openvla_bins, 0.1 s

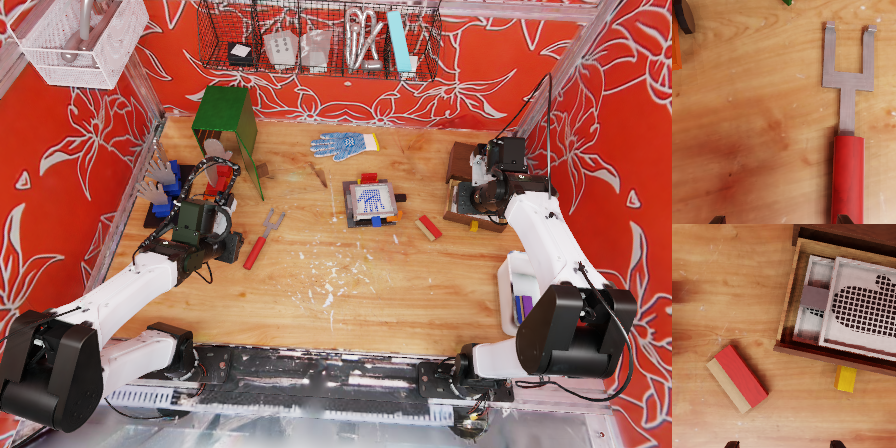R 304 -52 836, 1 1 100, 100 5 -1, 40. L -253 36 878, 15 -10 98, 96 23 -12, 49. Camera 857, 2 -50 -86

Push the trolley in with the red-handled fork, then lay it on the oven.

128 128 128 128 128 128 111 133 139 130 127 129 132 139
